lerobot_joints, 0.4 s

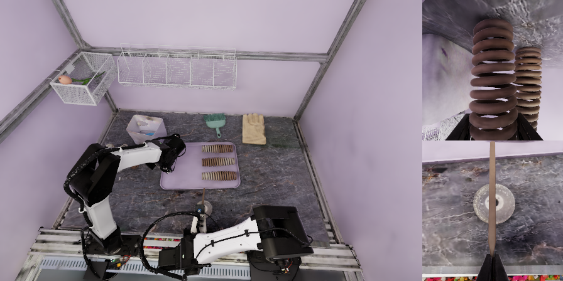R joints 99 100 59 -56 39 100, 65 -26 65, 63 -1 -77, -1 -100 1, 5. L joints -32 107 66 -44 -61 88, 364 251 103, 48 72 -50, -86 50 -10, 46. Camera -107 -62 824, 62 1 -79, 4 -100 1
{"right_j1.pos": 98.8, "right_j2.pos": 100.4, "right_j3.pos": 59.2, "right_j4.pos": -56.0, "right_j5.pos": 39.4, "right_j6.pos": 100.2, "right_grip.pos": 6, "left_j1.pos": -31.7, "left_j2.pos": 107.2, "left_j3.pos": 66.4, "left_j4.pos": -43.9, "left_j5.pos": -60.8, "left_j6.pos": 88.2, "left_grip.pos": 50}

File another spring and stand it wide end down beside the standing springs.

{"right_j1.pos": 98.7, "right_j2.pos": 100.2, "right_j3.pos": 59.0, "right_j4.pos": -55.8, "right_j5.pos": 40.3, "right_j6.pos": 100.3, "right_grip.pos": 0, "left_j1.pos": -31.5, "left_j2.pos": 107.4, "left_j3.pos": 65.5, "left_j4.pos": -48.2, "left_j5.pos": -60.4, "left_j6.pos": 88.9, "left_grip.pos": 0}
